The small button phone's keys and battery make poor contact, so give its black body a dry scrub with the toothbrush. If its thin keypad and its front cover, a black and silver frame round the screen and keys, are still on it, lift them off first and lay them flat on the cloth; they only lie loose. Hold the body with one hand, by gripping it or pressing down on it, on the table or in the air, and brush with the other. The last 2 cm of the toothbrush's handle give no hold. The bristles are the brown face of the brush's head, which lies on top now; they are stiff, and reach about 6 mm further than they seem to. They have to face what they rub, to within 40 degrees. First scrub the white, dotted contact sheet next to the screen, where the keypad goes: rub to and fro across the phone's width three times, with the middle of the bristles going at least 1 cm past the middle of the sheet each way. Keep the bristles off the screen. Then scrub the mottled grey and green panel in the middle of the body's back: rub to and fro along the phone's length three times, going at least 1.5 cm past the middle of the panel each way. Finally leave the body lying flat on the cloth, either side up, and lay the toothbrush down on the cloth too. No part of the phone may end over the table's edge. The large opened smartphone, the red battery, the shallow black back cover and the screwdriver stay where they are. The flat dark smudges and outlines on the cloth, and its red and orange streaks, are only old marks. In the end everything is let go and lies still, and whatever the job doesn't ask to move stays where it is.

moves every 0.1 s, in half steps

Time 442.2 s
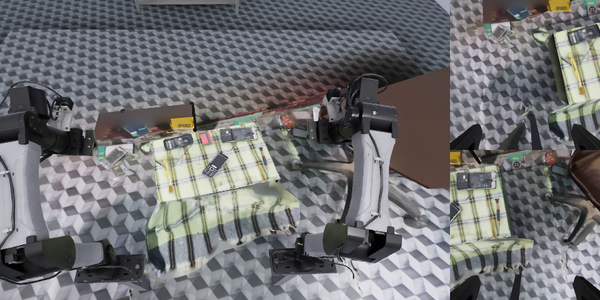C556 R577653369497588548600499507092 L401654358498589546600501503092

R492506501500500500478 L506508503500500500460
R486512503498502500478 L513516505498500500460
R459532510498504502489 L534542515494496499473
R435548517496508502500 L551562523494494499493
R412566523496514502500 L570586531490488497500
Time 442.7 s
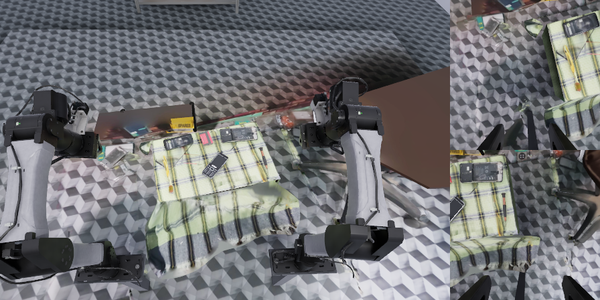C556 R568660370495591542600501510071 L409663360500592540600500499047

R402568529498524502500 L578596538488480497500
R399572535496532504500 L581600546483474496500
R400576541494540505500 L582608554475468495500
R398586545488546505500 L582616554467464493500
R396592543487548505500 L586618549463462494500
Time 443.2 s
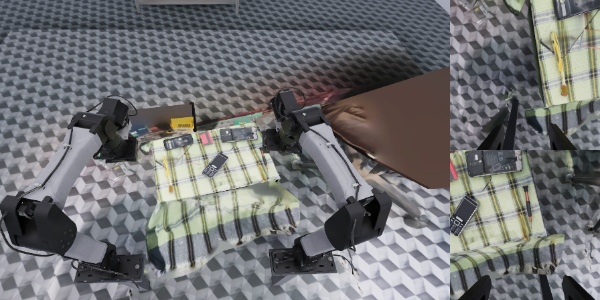C556 R545678374498594533600503499071 L428686367500598520600498508047

R396590539483552506500 L587616543459462494500
R395586537483554508500 L591608543459462492500
R390578540481556508500 L591592545463464490500
R386572540481556510500 L590584537465468490500
R383572535479554510500 L575564522473474491500
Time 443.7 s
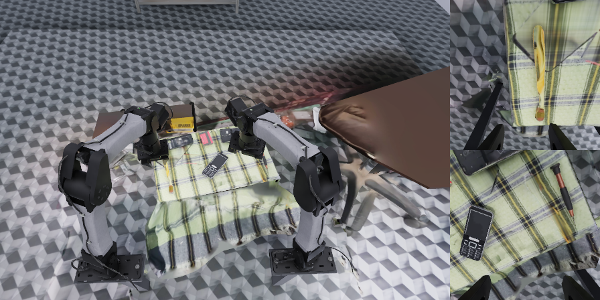C556 R521698382503598517596502471071 L445710377500600495597501525047

R384578522475554511500 L561550510477480492500
R389574514473548511500 L538524498483484494500
R398572503471542509500 L524508497487488495500
R425558492472534505500 L513500493490492497500
R444544484476526501500 L509498491492494497500
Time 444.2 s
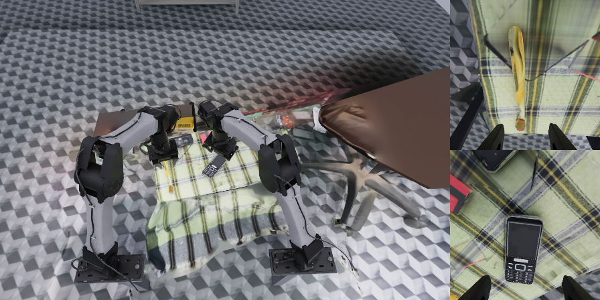C556 R500714389498600507586505449071 L451716379503599490595500531047

R471524475480518498500 L507500487490496499500
R487512473483510496500 L505500487490496499500
R499506472485506496500 L505500487490498499500
R503504474487504495500 L505500487490498499500
R503506474487502493500 L502500486490498499500
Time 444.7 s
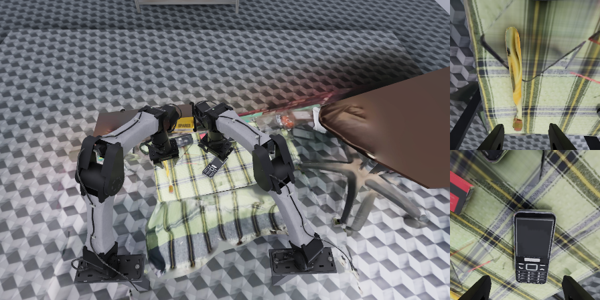C556 R496715389497600505583505444071 L452716379504599489595499532047

R505508475487502493500 L500498484492498501500
R505508475487500493500 L499498486494500501500
R503508475489500493500 L499498490
R504506477489500495500 L498498496
R504504483494500497500
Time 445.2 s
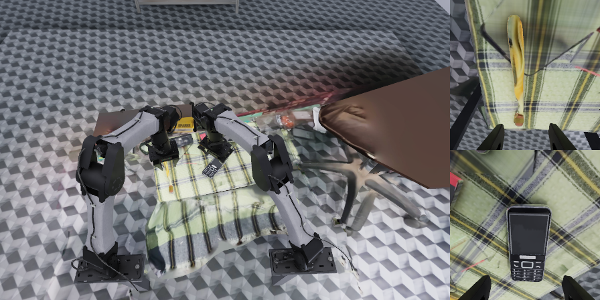C556 R496716387499600501583501444071 L452716377504599486595501532047

R503500490
R504500498
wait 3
R500506500 L498506502
R500514500500502500500 L494514501
R498534500500504500500 L490536501
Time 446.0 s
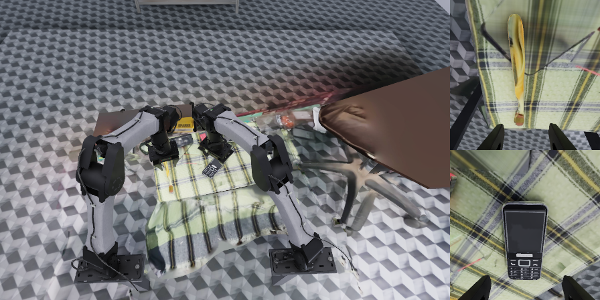C556 R497717386500600499582500443071 L452716377504599486595501532047

R498554502500506500500 L488556501
R494562505 L488570501
R491562511504504504500 L491572507
R489554513504502504500 L493562511
R487546513504502504500 L493552511
